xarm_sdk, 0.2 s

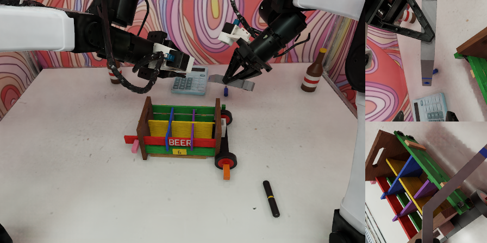R 373 -136 171, -5 67 -74, 52 -62 -59, 8. L 371 -23 211, 34 -78 -52, -54 29 -79, 36. Camera -127 -34 495, 74 2 -68, 0 -100 -3
right.set_servo_cartesian([373.1, -136.5, 171.5, -141.5, -18.2, 25.8])
right.set_gripper_position(68)
left.set_servo_cartesian([370.7, -23.1, 211.4, -123.6, -18.8, -144.6])
left.set_gripper_position(320)

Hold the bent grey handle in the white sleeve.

right.set_servo_cartesian([374.3, -136.9, 169.5, -141.7, -18.0, 26.0])
right.set_gripper_position(0)
left.set_servo_cartesian([377.9, -46.2, 200.2, -123.5, -18.8, -145.1])
left.set_gripper_position(448)
